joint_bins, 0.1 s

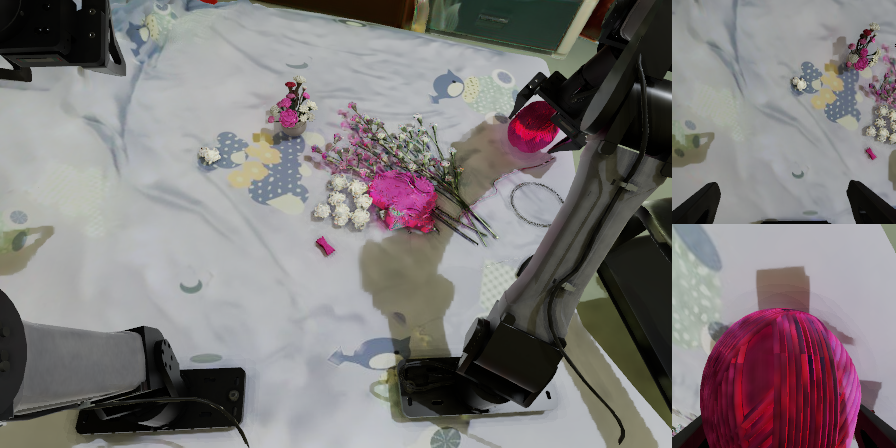R joints -31 133 112 -63 -14 15, 427 -405 42, 20 18 -96, -68 -68 -27, 92. L joints 13 77 98 -85 7 10, 272 243 305, 44 -2 -90, 1 -100 3, 92. Camera -80 -2 562, 52 -4 -85, -5 -100 2

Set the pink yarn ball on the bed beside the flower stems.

128 127 126 130 128 128 255 128 128 128 128 128 128 255
